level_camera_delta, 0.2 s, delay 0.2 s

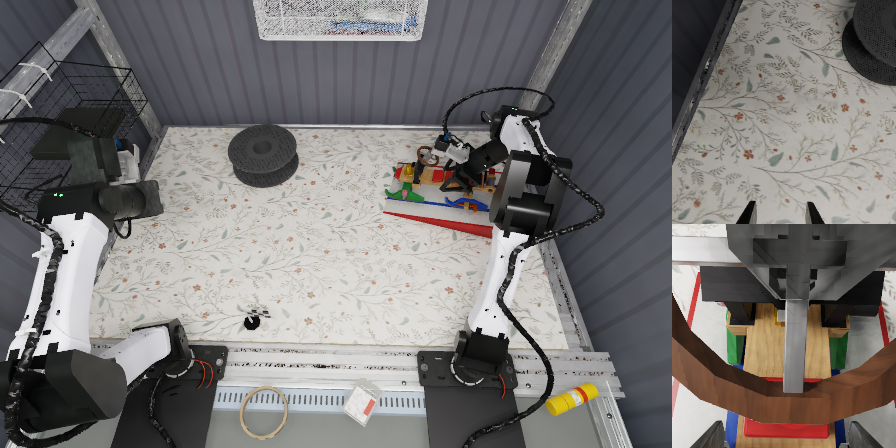R 283 737 647, -55 82 17, 28 -1 96, 70. L -394 592 467, -12 76 63, 98 0 19, 28. Camera 818, -1 83 56, 100 1 0

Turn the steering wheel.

R502491499499501501500 L500500500500500500501
